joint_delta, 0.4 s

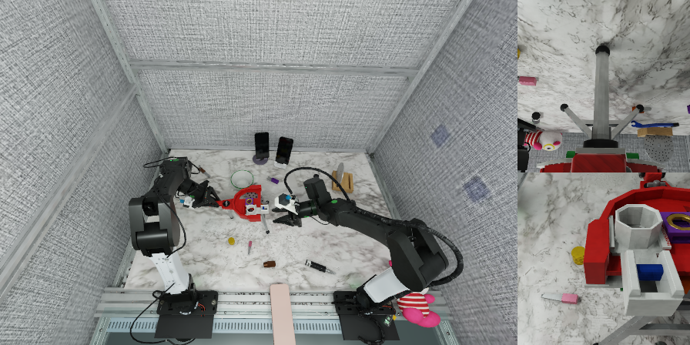R joints 31 92 53 -7 -49 -38, 269 -1 144, 2 87 -49, 100 -2 0, 38. L joints 7 108 83 -73 40 -80, 331 231 129, -3 -65 -76, 100 -2 -2, 20. Camera -100 82 882, 62 -2 -79, 0 -100 2

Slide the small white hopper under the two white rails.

R502507497517500500501 L479478513504430467480
